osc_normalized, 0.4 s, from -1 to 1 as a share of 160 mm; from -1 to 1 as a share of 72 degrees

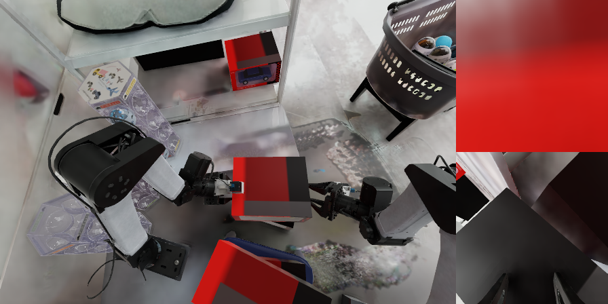R 295 -102 207, 24 87 -43, -72 -14 -68, 50. L 241 152 208, 24 -58 -78, -97 -21 -15, 50. Camera 95 24 916, 36 22 -90, 26 -96 -13

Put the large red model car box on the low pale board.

[-0.020, -0.005, -0.082, -0.046, 0.113, 0.007, -0.07, 0.013, 0.004, 0.063, -0.003, 0.025, -0.018, -0.05]
